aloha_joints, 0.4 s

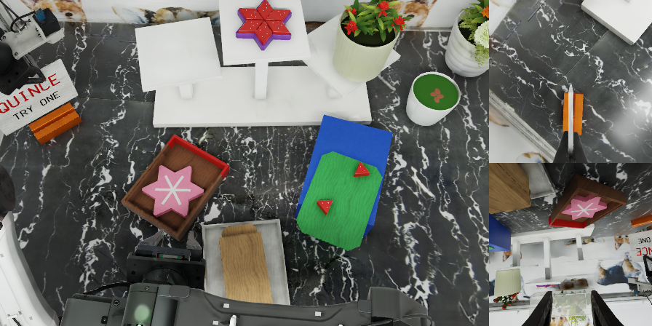R joints 85 121 112 -72 55 -93, 178 117 186, 82 1 -57, 5 99 9, 39. L joints 17 134 140 -82 20 67, 487 400 163, 32 -25 -92, -77 -64 -9, 3. Camera -17 6 836, 44 1 -90, 2 -100 -1
[0.294, 2.343, 2.441, -1.426, 0.348, 1.168, 0.03, 1.480, 2.120, 1.946, -1.255, 0.959, -1.630, 0.43]

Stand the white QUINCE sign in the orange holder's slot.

[0.301, 2.403, 2.468, -1.429, 0.407, 1.193, 0.00, 1.480, 2.116, 1.946, -1.255, 0.959, -1.630, 0.44]
